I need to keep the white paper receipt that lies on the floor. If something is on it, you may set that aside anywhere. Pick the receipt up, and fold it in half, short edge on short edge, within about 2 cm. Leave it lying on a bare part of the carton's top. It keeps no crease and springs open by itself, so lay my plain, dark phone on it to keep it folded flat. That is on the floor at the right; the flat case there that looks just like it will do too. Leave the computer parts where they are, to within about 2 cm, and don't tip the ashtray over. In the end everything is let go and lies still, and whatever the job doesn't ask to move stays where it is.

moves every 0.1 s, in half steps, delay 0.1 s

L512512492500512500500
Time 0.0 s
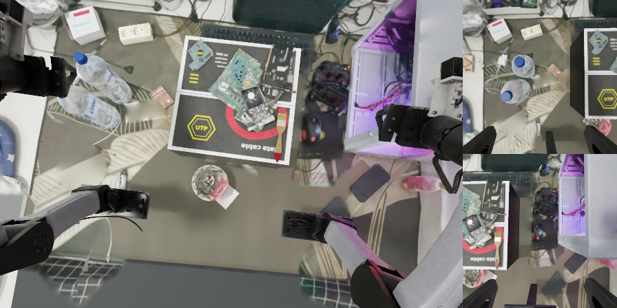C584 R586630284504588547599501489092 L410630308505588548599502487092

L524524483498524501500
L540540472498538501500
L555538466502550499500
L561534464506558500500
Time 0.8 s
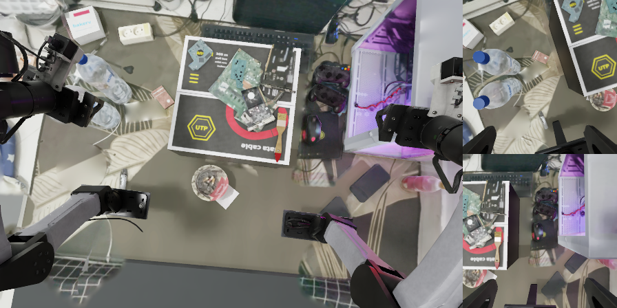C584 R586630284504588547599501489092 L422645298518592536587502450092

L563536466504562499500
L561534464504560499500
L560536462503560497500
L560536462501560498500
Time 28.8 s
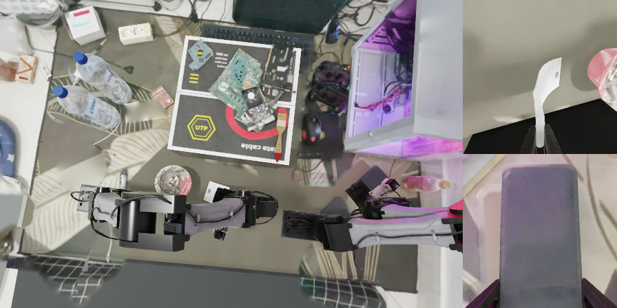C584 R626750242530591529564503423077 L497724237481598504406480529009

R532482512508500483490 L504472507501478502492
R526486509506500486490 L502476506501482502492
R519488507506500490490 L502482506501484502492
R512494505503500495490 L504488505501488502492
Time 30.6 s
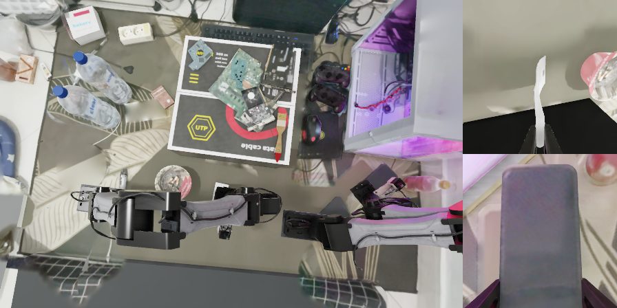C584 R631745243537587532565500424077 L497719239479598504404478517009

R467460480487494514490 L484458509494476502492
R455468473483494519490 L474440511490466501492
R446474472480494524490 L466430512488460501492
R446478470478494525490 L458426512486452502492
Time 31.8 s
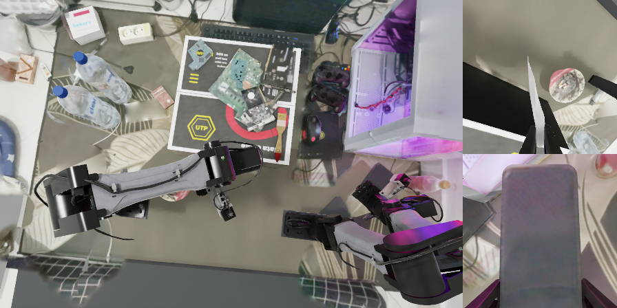C584 R617723241520595523574501433077 L486688251490598481412482457009

R425454492475482522490 L455454502482448501492
R419452494474484520490 L457460502483448499492
R415452495476488519490 L461462503483450499492
R432464488478494517490 L470476498485462500492
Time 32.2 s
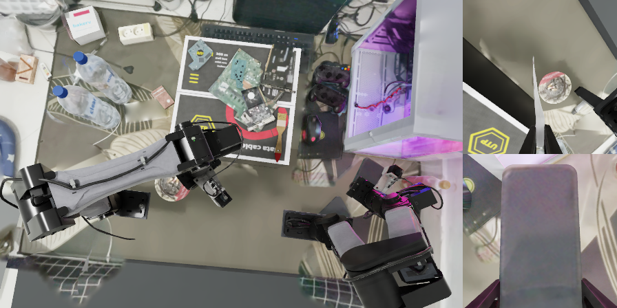C584 R605714245512597520584500445077 L478678255500596474428482433009

R435464489481498514490 L475478499485464498492
R434460494482498511490 L475480499485462498492
R445462497484498509490 L479482500487466497492
R449460502487500506490 L478476504488462495492
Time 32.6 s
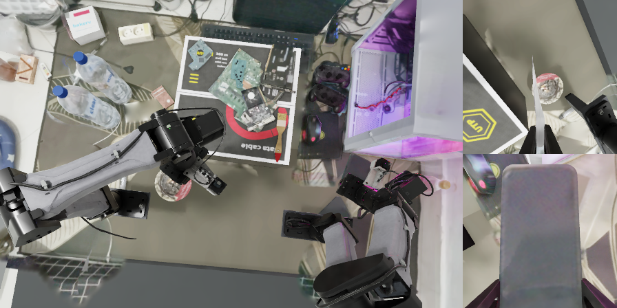C584 R595708248508598518588502452077 L474673258507596471443480420009

R447460503487502504490 L475474507488458493492
R441456511490500501490 L470472513486452494491
R445454511491502498490 L468470513488448493492
R453456511493506496490 L472472512488448493492
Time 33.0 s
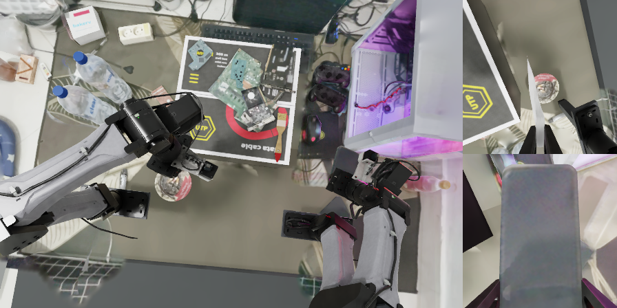C584 R585704252505598520591504459077 L470668261516595472459481411009

R457458510492510494490 L473474514488448493492
R462458511493510491490 L474478518487448491492
R465458514497512488490 L476480519487448491492
R466458518501512487490 L477482521488448493492
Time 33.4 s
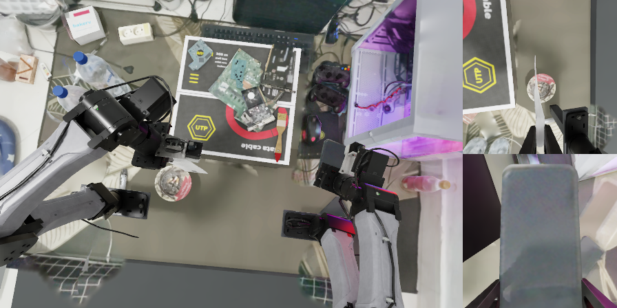C584 R575698256503598521593505464077 L464662266527593476485480403009

R467458522502512485490 L479484522488448493492
R466458526504512484490 L480488524488448493492
R464458529506512484490 L481488528490448493492
R461462530508512483490 L482492532490448493492
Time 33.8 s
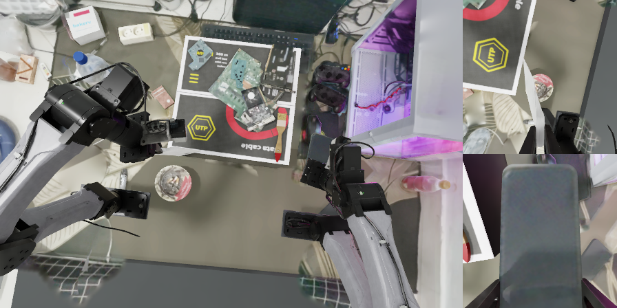C584 R562693260503597525595505470077 L457658271535592483516476404009

R459464530511512480490 L483496534490448494492
R453464532513512480490 L486500537490450494492
R450464537515512481490 L486502537490452494492
R469468536516514483490 L494502531492464494492
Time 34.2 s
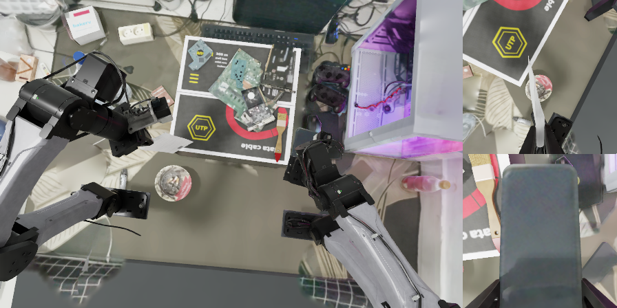C584 R552690262504596527596504474077 L453657276538592489539473412009

R467472538518512482490 L498504530494468493492
R458472541520508484490 L500504531494470493492
R438470547522504483490 L498504536496468493492
R432470553525502487490 L497506540494468493492
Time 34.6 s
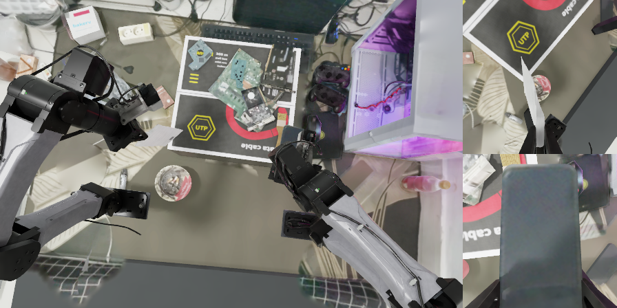C584 R540688263506595530597501477077 L449657279539592492557470423009

R430472555526502489490 L500506544494468493492
R430476553526502489490 L500508546494468493492
R451478547523504487490 L508508542496476495492
R447478548524502489490 L509508545496476495492
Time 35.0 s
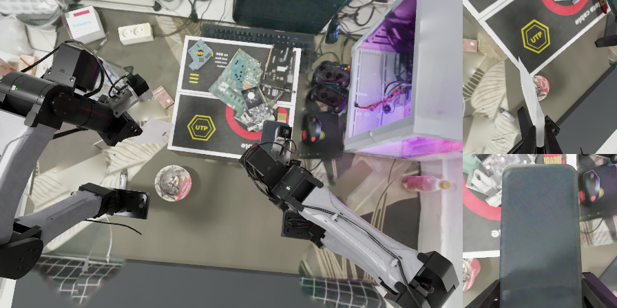C584 R528687266505594535598502482077 L446657282539592494568467434009

R443480549524500489490 L508506550498474494492
R427480550524498489490 L504506557498470494492
R445482547524500489490 L507504554500476494492
R442482545524500489490 L505504563498470494492
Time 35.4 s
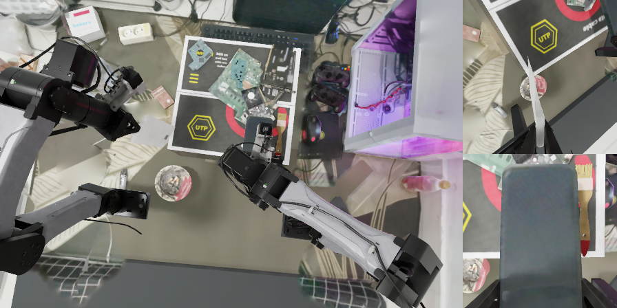C584 R515686269502592539599503487077 L444658284539592494577464448009

R440484546524498489490 L503506570495464495492
R456486542521500488490 L506508573491456498492
R479486537520502488490 L510510572488454501492
R503486532518506489490 L522514562489458505492
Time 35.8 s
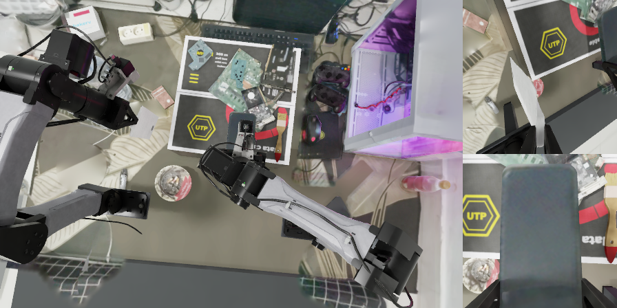C584 R507686271500591542600504491077 L443659290539592494586462467009

R509488533517508487490 L530520556491462511492
R509488531517508487490 L544532544496470514491
R509488531517506487490 L555540539499476517492
R510490526515506487490 L567546533504482515492
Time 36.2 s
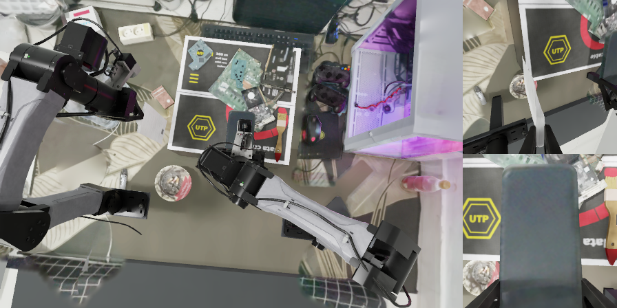C584 R506685273502590544599503490077 L448661291534593491592465484009

R512492520512504490490 L573552531508486514492
R512494511508504492490 L581554529511490509492
R510496506505502495490 L584556526510492506492
R507498502 L589550529509492504492
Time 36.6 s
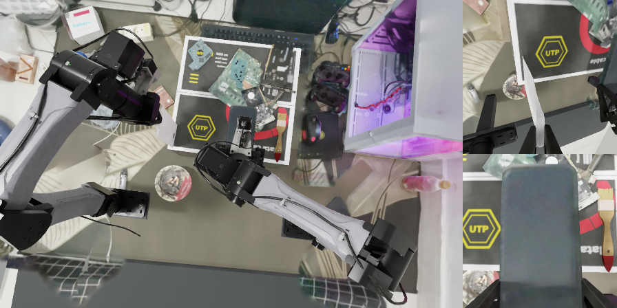C584 R507684276505587549599500488077 L459665289529595491594470487009

R504500499 L594542530509492502492
L571534532510492499492
L570524534512494497492
L569514537515494494492
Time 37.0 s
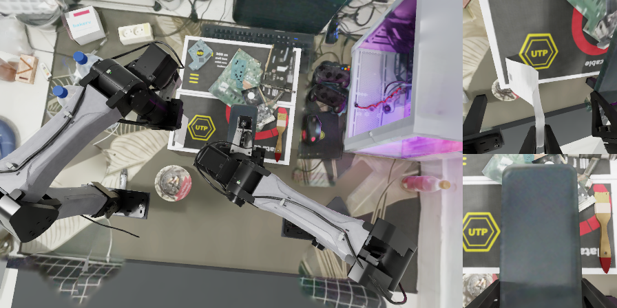C584 R508684276506587549599500488077 L468669287528595489595471489009

L572514536513496494492
L564514534513498494492
L557512534513498494492
L553512533513498494492
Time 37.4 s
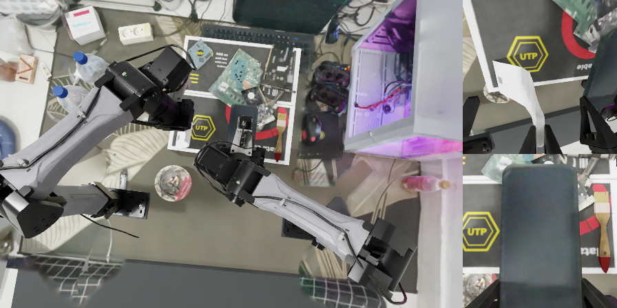C584 R508684276506587549599499488077 L474670287528595489595471491009

L555510532513500494492
L553512533513500496492
L550512531513500496492
L549514532513500496492
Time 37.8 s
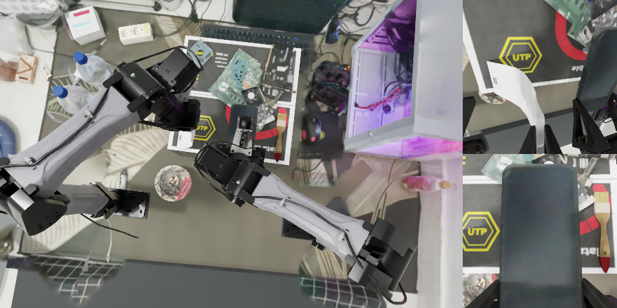C584 R508684276506587549599499488077 L477670287528595489595471491009

L549514532513502494492
L547514533513502494492
L540512532513502494492
L536512531513502494491
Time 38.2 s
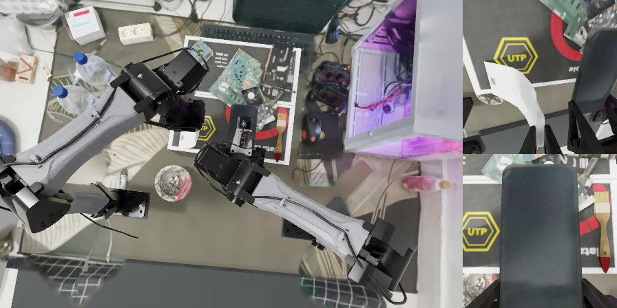C584 R508684276506587549599499488077 L480670287528595489595471491009

L534512532513502494492
L534512532513502494492
L534512532513502494492
L529510529513502494492
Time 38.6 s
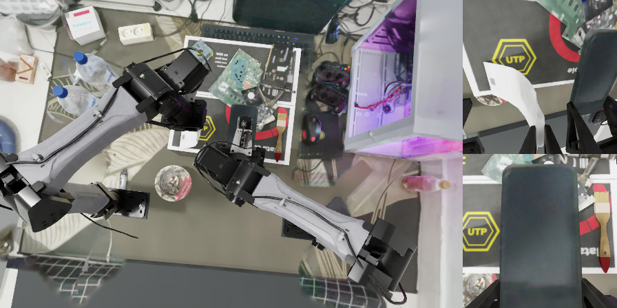C584 R508684276506587549599499488077 L481671288528595490595471491009

L521504523511500495492
L515498517509500495492
L509498510
L504498505
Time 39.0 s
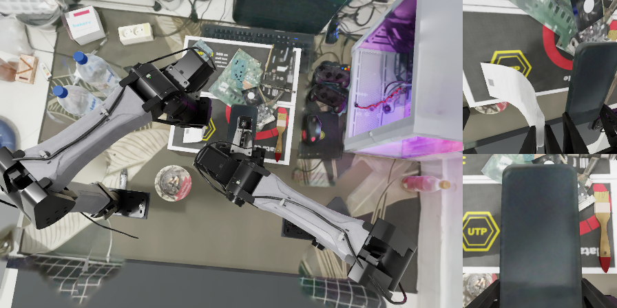C584 R508684276506587549599499488077 L484672291530595495595469489009

hold
hold
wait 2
L475508501499500502492
L453518503499500504492
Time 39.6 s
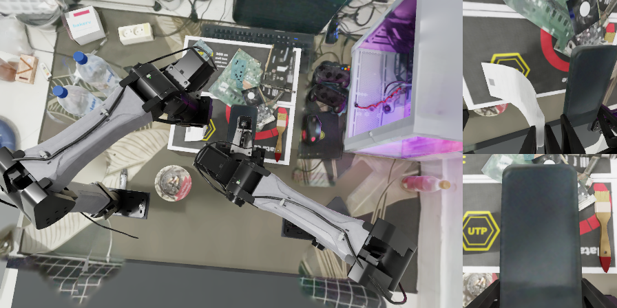C584 R508684275506587549599500488077 L484672291531595496594469488009

L434532502500500506492
L419544502500502508492
R484504502 L430550501504504505492
R468508505 L446552501506506500492
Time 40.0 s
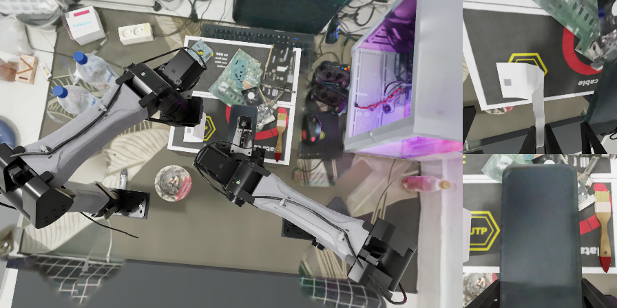C584 R507684275506587549599499488077 L476678292526596493596473492009

R470506504 L466536499506508498492
R472506504 L473534501507508496492
R474502505 L478530504507506496492
R473502506 L473536499506506498492
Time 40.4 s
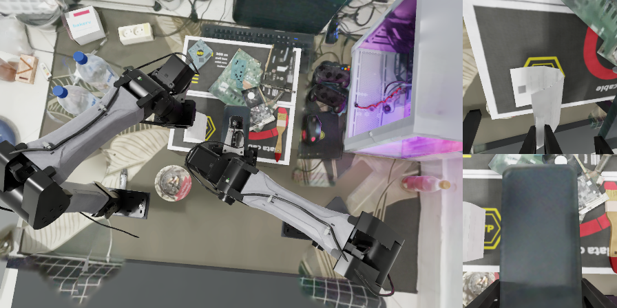C584 R503686276506588548599498490077 L472686293525597494596474491009

R481502505 L477526498506504498492
R485502504 L479522500505504496492
R487502506 L479520498504504499492
R487502506 L476518496
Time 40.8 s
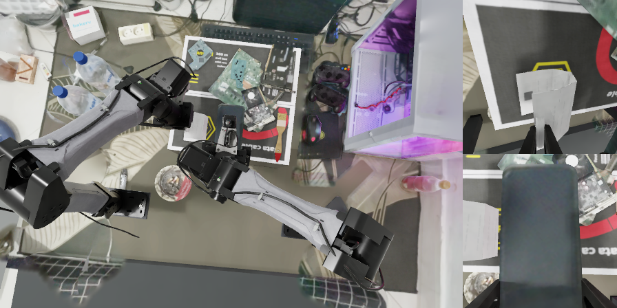C584 R498686276506588548599499490077 L469691293525597495596474490009

R488502503 L477518494
R490502503 L477520494
R490502503 L477520492
R493502504 L477520492
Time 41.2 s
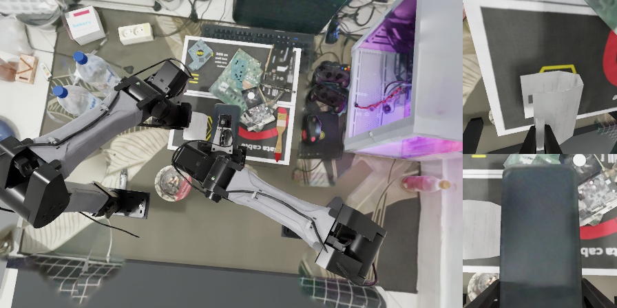C584 R496687277505588548599500490077 L468693294526597496596474490009

R497502503 L479518491
L483512490
R505500503 L485510490
R507500502 L485508490
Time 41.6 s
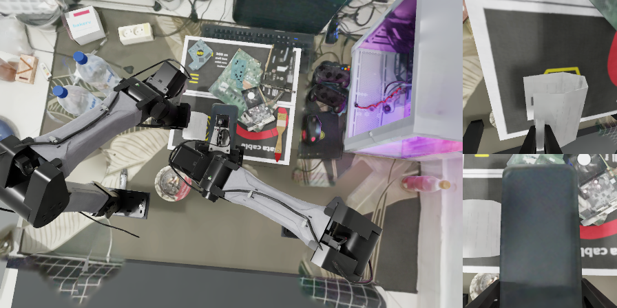C584 R494687277505588548599500489077 L468694294526596496596474490009

R507500502 L484508488
R505500503 L484508486
R505500503 L487506489
R505498503 L492500494
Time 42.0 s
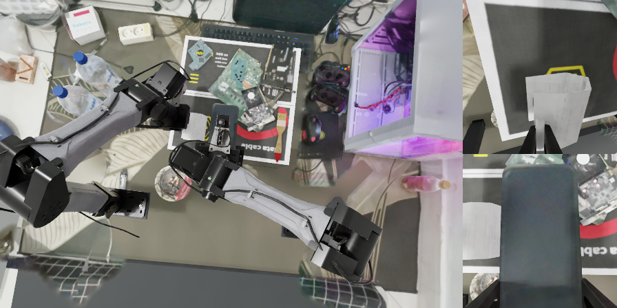C584 R495687277505588548599500489077 L466696293525597495596474489009

R503498503 L498494499
R503498503 L498494499
R503498503 L499494498
L499496498
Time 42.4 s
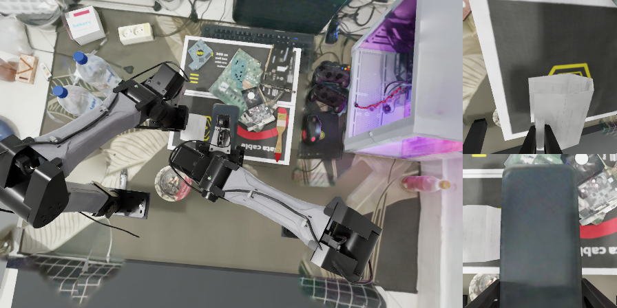C584 R495687277506587548599500488077 L466696293525597495596474488009

hold
hold
hold
R474502503 L499500498498500494492
R450504506 L499498498499500488492
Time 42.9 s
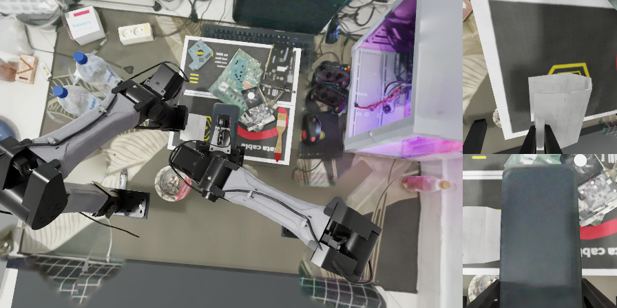C584 R495687277506587549599499488077 L466696293525597495596474488009

R423508507 L500498500498500484492
R414510504 L509494502498500480492
R434508500 L515492502498502480492
R452520501 L516492500500504484492
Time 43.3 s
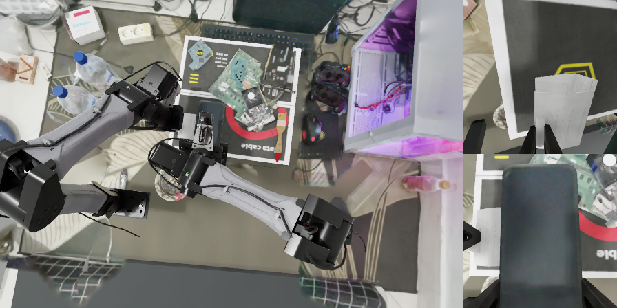C584 R480688279505587549599501489077 L463696293529596495595470490009

R465532502 L516492500498504486492
R480540502 L516502500499504488492
R489540497 L515512500499502490492
R497532497 L515520500498502492492
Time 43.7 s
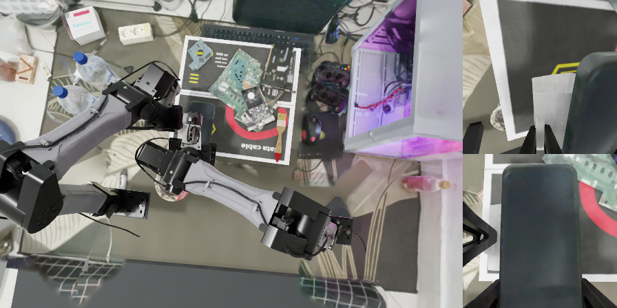C584 R477693280507587548599499488077 L464696293532595495594468489009

R497530497 L515524500498502492492
R497540497 L515526502498502492492
R501548496 L514534498496502493492
R503552495 L512538499495502495492
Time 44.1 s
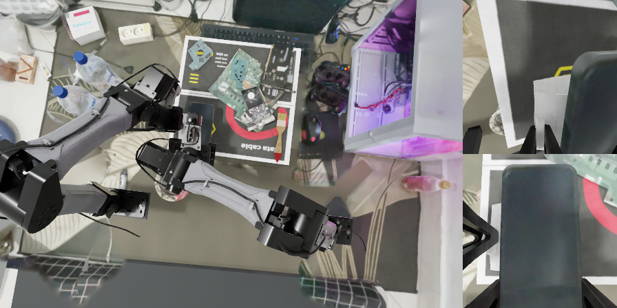C584 R476695280507587549599499488077 L464698293533594497594467489009

R503550495 L512540499495502495492
R502540493 L510532499495502495514
R502530493 L506522500495502495510
R502522493 L508516500495502495508
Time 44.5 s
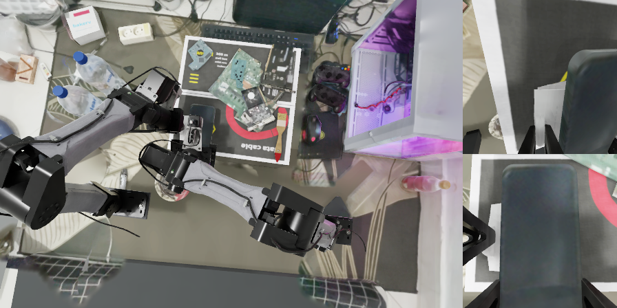C584 R476700280507587548599499488077 L464702293533594497594467488015

R502518493 L508516498495502495500
R504518493 L501492496493502496500
R505516495 L491470496493502496500
R496510499 L476446496496502499506
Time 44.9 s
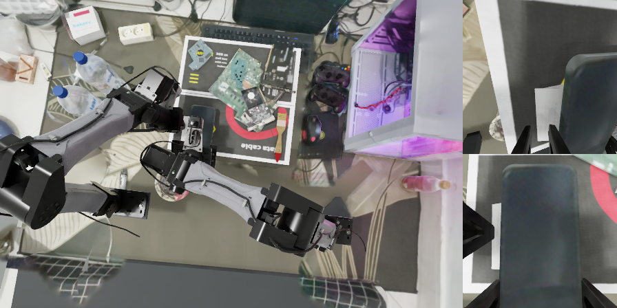C584 R477701279507587549599499488077 L462702294533594498594467489019

R486506502 L465420495499502502506
R482502503 L466412497501504504500
R476494505 L454418492503504510513
R473488506 L440432486501504518513
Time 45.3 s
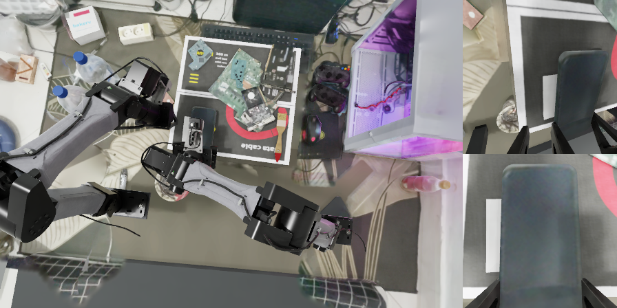C584 R476704279508587549599497488077 L458690295534594501593466488030

R473486506 L430436480503502524507
R478488504 L446450484502502520500
R484490502 L444448487504502520509
R490492501 L440444488504502522509
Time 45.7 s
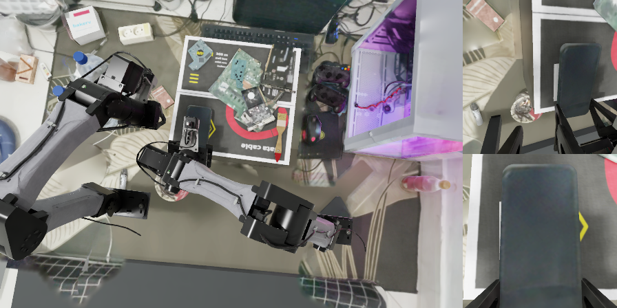C584 R473704280507587549599499488077 L450682294527596504596474487039

R492498500 L452456493503500518500
R492504500 L469468494501502512500
R492502500 L486486494496502509500
R492502500 L491492496496502507500
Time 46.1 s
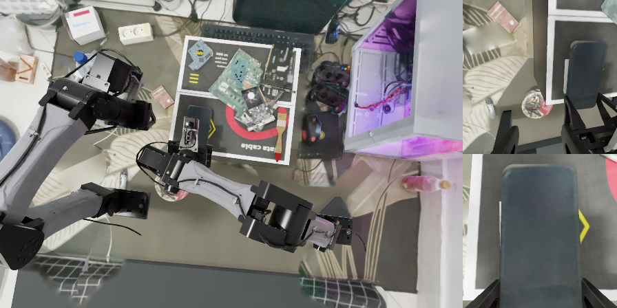C584 R473704280507587550599499488077 L444677293521598507597480486045

R496502499496500501515 L496490499
R497502497496500501515 L496490501
R502496491496500501511 L499492502
R508492485
